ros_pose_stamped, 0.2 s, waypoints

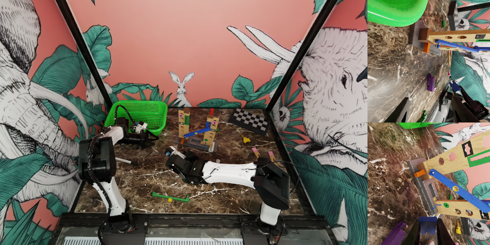R 291 32 141, 85 1 -53, 46 -50 73, 21. L 372 209 129, 19 -86 -47, 3 -47 88, 55. Camera -122 54 879, 64 0 -77, 1 -100 1
right_pose: {position: {x: 0.2912, y: 0.0317, z: 0.1414}, orientation: {x: 0.756, y: 0.439, z: 0.422, w: 0.241}}
right_gripper: {position: 0.0210}
left_pose: {position: {x: 0.3717, y: 0.2088, z: 0.1290}, orientation: {x: 0.854, y: 0.064, z: 0.076, w: 0.511}}
left_gripper: {position: 0.0551}

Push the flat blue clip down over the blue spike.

right_pose: {position: {x: 0.3211, y: 0.0369, z: 0.1364}, orientation: {x: 0.806, y: 0.262, z: 0.487, w: 0.211}}
right_gripper: {position: 0.0000}
left_pose: {position: {x: 0.3716, y: 0.2091, z: 0.1283}, orientation: {x: 0.855, y: 0.063, z: 0.074, w: 0.510}}
left_gripper: {position: 0.0560}
